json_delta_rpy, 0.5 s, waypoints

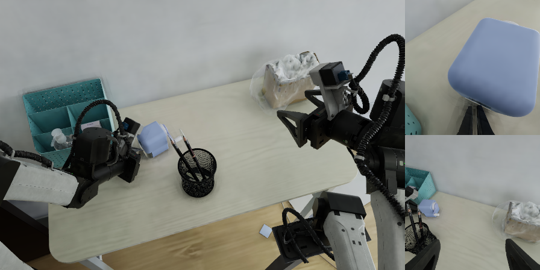R 204 -268 253, 85 40 -34, 42 -91 -1, 78. L 306 73 25, 55 -55 -63, -70 -71 0, 6. Camera -122 2 740, 52 -13 -84, -23 -97 0

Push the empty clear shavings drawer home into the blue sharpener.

{"right": {"rotation": {"roll": 0.1, "pitch": 0.0, "yaw": -0.1}}, "left": {"position": {"x": -42.0, "y": 36.1, "z": 35.2}, "rotation": {"roll": 9.4, "pitch": 13.3, "yaw": -3.8}, "grip": 0.49}}
